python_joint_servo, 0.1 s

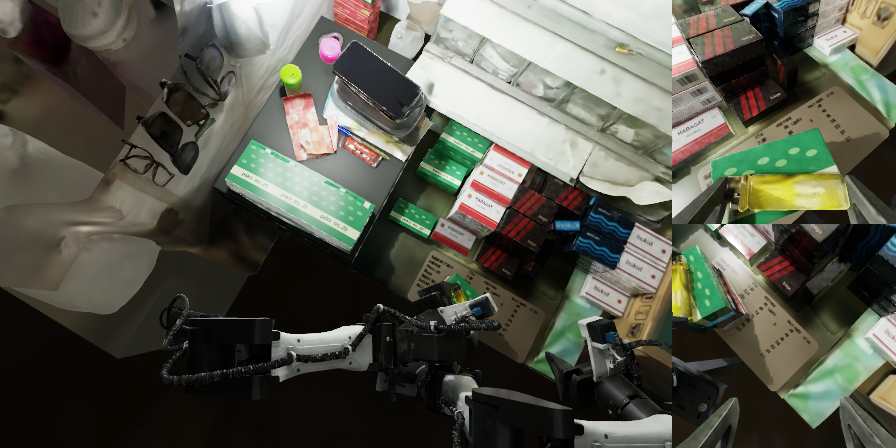R joints -82 87 73 -89 -31 -112, 113 -425 170, 48 26 -84, 45 -89 -1, 71. L joints -78 106 64 6 -20 -15, 158 -249 109, 49 -66 -57, -80 -59 0, 81. Camera 105 -11 951, 19 4 -98, 20 -98 0
right.servo_j([-1.432, 1.518, 1.282, -1.556, -0.535, -1.960])
right.gripper.move(0.071)
left.servo_j([-1.369, 1.858, 1.111, 0.101, -0.353, -0.256])
left.gripper.move(0.081)

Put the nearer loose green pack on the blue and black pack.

left.servo_j([-1.353, 1.879, 1.151, 0.079, -0.349, -0.251])
left.gripper.move(0.079)
